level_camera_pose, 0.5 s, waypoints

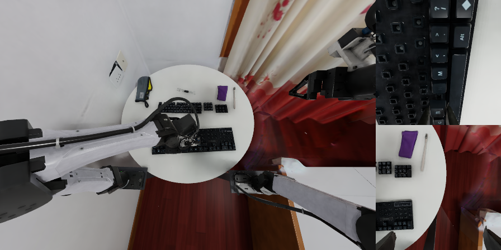R 355 257 209, 0 89 46, 100 1 -1, 92. L -65 527 110, 3 100 1, 5 1 -100, 16. Camera 573, -1 92 38, 100 1 0
R589564302500589546600501499092 L484632277503600501505501400016

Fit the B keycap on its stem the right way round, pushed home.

L484631278503600502504502400010
